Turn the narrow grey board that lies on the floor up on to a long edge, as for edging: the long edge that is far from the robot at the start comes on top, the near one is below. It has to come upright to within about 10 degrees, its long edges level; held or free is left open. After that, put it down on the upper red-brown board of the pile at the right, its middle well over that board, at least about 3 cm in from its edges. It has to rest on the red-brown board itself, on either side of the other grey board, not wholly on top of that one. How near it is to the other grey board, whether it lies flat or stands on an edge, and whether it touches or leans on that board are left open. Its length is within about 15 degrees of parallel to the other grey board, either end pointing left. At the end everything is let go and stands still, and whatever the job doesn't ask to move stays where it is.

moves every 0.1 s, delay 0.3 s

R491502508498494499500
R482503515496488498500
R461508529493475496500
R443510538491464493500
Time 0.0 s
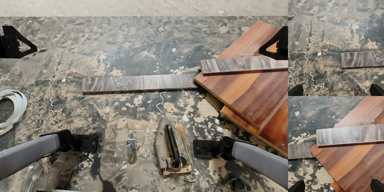C573 R590568305505590543600496497092 L412570307502588548600498498092

R431514536491459491500
R428518530491459490500
R428521520491461490500
R428522516492462490500
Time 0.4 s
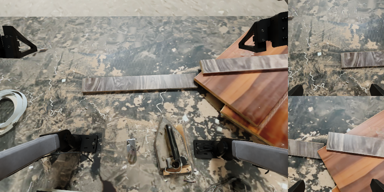C573 R572573319496593536595493530092 L412570307502588548600498498092

R427526508493463490500
R427529503493464490500
R428532496494465489500
R429534494494466490500
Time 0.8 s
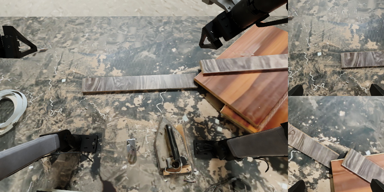C573 R546581327491596526574489566092 L412570307502588548600498498092

R432539487495468490500
R434541485495469490500
R438546480495470490500
R438548480496471491500
